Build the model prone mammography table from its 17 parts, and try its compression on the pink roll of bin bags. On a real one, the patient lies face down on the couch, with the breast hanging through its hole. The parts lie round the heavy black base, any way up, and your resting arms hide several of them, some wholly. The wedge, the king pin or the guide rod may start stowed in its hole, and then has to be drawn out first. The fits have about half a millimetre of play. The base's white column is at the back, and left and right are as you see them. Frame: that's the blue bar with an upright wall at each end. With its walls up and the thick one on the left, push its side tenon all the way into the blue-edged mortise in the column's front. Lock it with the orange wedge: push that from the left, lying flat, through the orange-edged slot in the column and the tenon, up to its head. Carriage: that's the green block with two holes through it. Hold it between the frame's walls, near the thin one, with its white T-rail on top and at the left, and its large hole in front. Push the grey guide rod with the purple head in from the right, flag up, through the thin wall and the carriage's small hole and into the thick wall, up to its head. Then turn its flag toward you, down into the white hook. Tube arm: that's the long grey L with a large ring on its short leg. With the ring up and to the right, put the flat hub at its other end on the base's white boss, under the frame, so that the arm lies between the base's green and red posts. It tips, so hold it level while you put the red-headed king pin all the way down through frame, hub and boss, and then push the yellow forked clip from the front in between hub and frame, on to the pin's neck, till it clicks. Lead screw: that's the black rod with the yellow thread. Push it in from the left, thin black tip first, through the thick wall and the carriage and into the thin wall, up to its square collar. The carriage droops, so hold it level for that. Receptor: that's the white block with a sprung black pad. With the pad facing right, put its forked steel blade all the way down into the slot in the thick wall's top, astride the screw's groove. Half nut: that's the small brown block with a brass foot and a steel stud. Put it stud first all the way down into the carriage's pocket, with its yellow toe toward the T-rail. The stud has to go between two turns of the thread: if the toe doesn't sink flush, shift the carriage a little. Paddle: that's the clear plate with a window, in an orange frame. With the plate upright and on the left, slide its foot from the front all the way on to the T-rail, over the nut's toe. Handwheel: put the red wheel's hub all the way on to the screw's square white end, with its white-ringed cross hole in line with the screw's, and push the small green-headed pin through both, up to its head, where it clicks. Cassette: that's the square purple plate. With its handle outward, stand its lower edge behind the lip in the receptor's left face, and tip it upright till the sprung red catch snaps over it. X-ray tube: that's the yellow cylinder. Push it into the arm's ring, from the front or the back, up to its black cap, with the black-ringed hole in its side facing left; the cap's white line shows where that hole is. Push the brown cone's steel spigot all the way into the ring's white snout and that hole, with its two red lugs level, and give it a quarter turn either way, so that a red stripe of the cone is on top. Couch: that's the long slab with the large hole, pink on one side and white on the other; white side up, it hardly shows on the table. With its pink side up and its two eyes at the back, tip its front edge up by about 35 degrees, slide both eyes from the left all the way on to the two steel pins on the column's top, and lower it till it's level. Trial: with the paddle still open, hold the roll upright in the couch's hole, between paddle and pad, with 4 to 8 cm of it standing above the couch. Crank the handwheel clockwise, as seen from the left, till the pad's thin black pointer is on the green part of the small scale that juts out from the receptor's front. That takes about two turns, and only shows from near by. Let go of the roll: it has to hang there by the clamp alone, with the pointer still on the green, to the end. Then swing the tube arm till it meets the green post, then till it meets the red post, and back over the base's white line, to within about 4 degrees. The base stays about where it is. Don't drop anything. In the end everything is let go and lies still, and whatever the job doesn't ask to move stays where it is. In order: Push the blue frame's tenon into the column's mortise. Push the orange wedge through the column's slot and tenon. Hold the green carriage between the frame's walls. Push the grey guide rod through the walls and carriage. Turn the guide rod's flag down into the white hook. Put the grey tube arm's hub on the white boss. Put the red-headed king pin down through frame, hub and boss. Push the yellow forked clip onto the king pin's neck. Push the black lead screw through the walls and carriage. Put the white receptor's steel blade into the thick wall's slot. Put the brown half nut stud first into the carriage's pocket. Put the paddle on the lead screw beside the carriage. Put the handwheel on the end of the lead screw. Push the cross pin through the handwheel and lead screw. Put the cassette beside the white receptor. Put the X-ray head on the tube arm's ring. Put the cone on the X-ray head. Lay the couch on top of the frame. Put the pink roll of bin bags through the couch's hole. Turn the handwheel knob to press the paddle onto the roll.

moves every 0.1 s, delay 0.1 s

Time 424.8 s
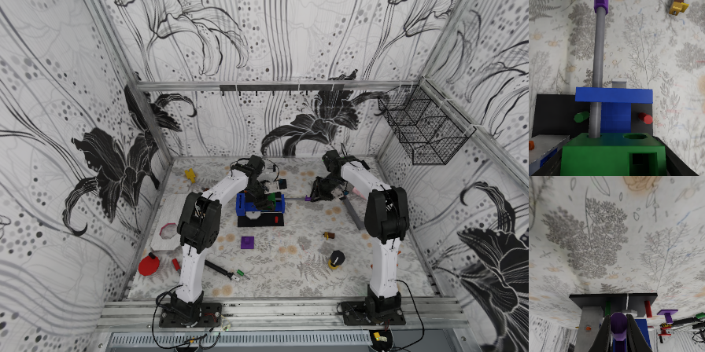C549 R550699391458591500496498400016 L507696385555584501504499400066

R491493496497501496490 L519504501501502494490
R488492495500503498490 L519504501501502494490
R486492496499502499490 L519504501501502494490
R483491497 L519504501501502494490
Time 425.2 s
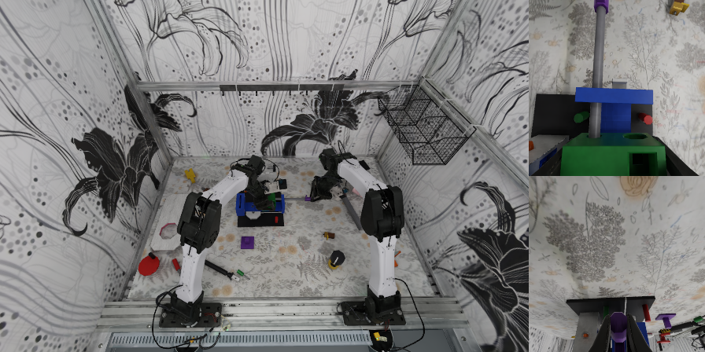C549 R550699391464593497497496400016 L508696385555584501504499400066

R481491497499501502490 L519504501501502494490
R478492498500501505490 L519504501501502494490
R476492497499502507490 L519504501501502494490
R474492496499503507490 L519504501501502494490
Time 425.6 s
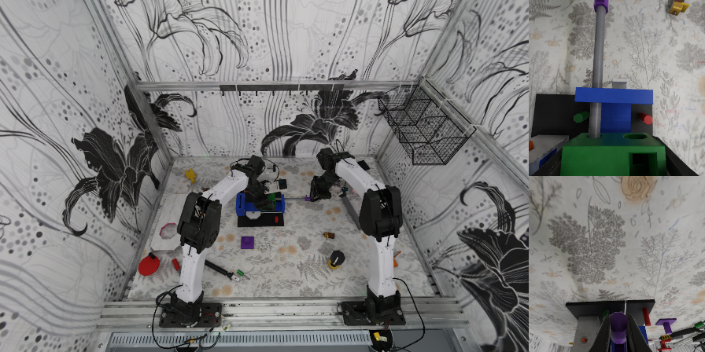C549 R550699391469595497498496400016 L508696385555584501504499400066

R474492496498503507490 L518504501501502495490
R474492496498503508490 L518503501501502495490
R474492496498503508490 L518503501501502495490
R474492496498503509490 L518503501501502495490
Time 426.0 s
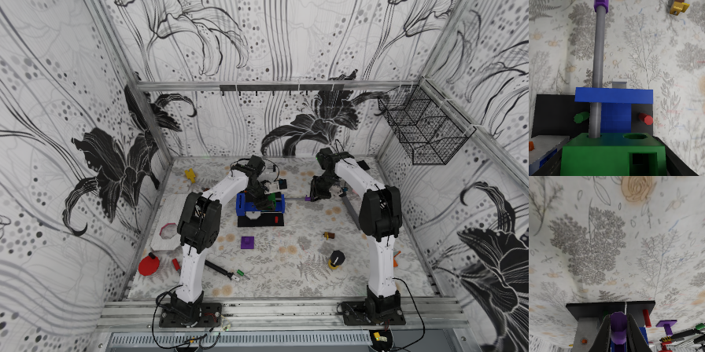C549 R550699391470595497498496400016 L508696385555584502504500400066

R474492496498503509490 L518503501501502495490
R474492496498503509490 L518503501501502495490
R474492496498503509490 L518503501501502495490
R474492496498503509490 L518503501501502494490
R474492496498503509490 L518503501501502495490
R474492496498503509490 L518503501501502495490
R474492496498503509490 L518503501501502495490
R474492496498503509490 L518503501501502495490
R474492496498503509490 L518503501500502495490
R500500500500500500490 L500500500500500500490
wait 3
R494498499498500500490 L508501500500501498490
R490496498496500500490 L513502500500501497490
R488495497495500500490 L517503501500502496490
R486495497495501501490 L519503501500502495490
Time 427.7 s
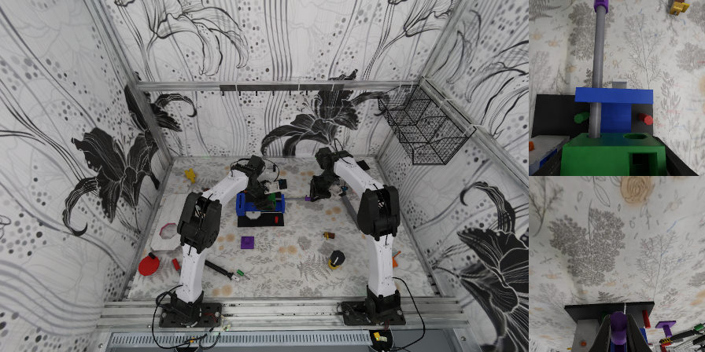C549 R550699391472596495499494400016 L508696385555584502504500400066

R484494496498502501490 L519503501500502495490
R481493495500503502490 L519503501500502496490
R479492496499503502490 L519503501500503496490
R477491497498502502490 L519503501500503495490
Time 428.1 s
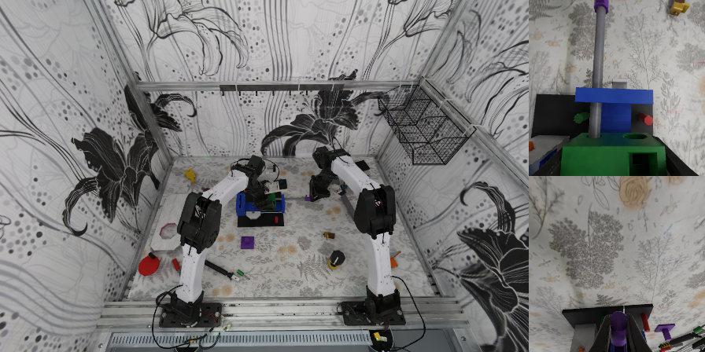C549 R550699391476597493499493400016 L508696385555584502504499400066

R476492497498502504490 L519504501500503495490
R474492496499503508490 L519503501501502495490
R474493496500503509490 L519504501501503495490
R474493496500503509490 L519504501501503495490
